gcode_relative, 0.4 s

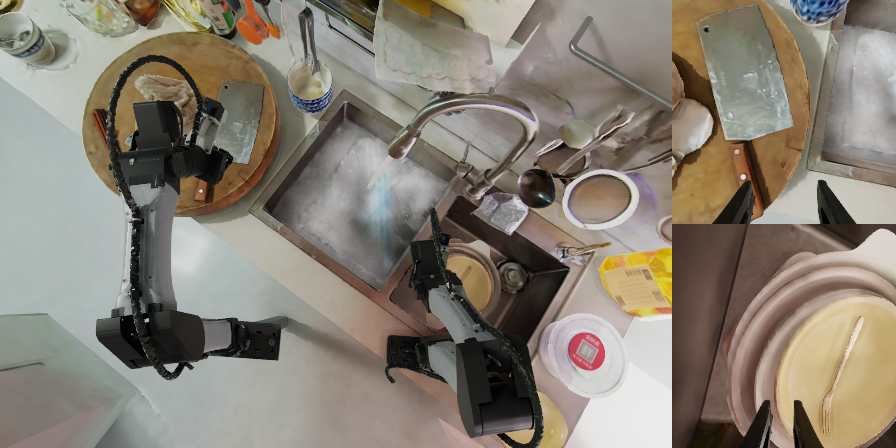R 185 -252 -29, 20 -31 -93, -25 -93 26, 18. L 385 261 209, 46 -17 -87, -35 -94 0, 46. Camera 101 -3 952, 20 1 -98, 7 -100 0

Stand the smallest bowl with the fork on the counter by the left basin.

T1 G91 G1 X0.6 Y-2.0 Z-13.2 A0.0 B0.2 C0.0 S19.1
T2 G91 G1 X0.0 Y0.0 Z0.0 A0.0 B0.0 C0.0 S46.2
